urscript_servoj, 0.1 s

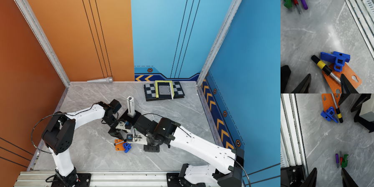R joints 60 72 72 -76 4 -29, 133 -103 205, 19 18 -97, 98 -5 19, 41. L joints -33 108 73 -54 38 76, 228 34 81, -33 -52 -79, -92 37 14, 50. Camera -126 -66 896, 64 0 -77, 0 -100 0
servoj([1.0431, 1.2495, 1.2580, -1.3234, 0.0705, -0.5092]) # right
rq_move(143) # right
servoj([-0.5744, 1.8835, 1.2737, -0.9477, 0.6614, 1.3250]) # left
rq_move(116) # left

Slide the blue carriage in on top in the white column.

rq_move(144) # right
servoj([-0.6291, 1.9518, 1.4103, -1.1579, 0.6359, 1.4324]) # left
rq_move(117) # left
